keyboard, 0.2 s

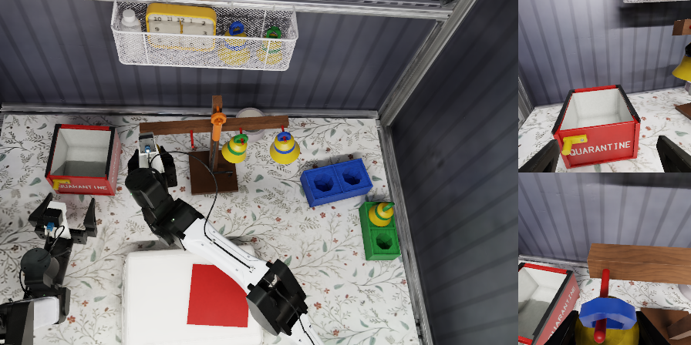R -139 985 502, -20 32 93, 98 0 21, 52. L -314 1047 396, 8 0 100, 99 7 -8, 92. Camera 1205, 11 90 43, 99 -12 0

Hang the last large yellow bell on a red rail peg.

R> x35
